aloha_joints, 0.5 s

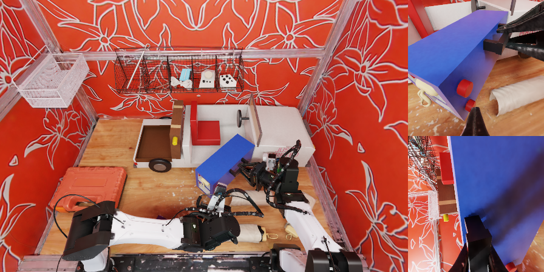R joints -2 61 27 9 -49 72, 303 -190 179, 62 73 -29, -20 -20 -96, 21. L joints -83 105 66 -7 -59 -36, 199 -100 153, 90 -25 -37, -29 -95 -7, 0. Camera -127 -54 874, 65 1 -76, 0 -100 -1
[-1.441, 1.826, 1.154, -0.122, -1.027, -0.631, 0.00, -0.043, 1.072, 0.478, 0.156, -0.858, 1.254, 0.23]

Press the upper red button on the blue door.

[-1.419, 1.840, 1.192, -0.063, -1.004, -0.600, 0.00, -0.043, 1.072, 0.478, 0.156, -0.858, 1.254, 0.00]
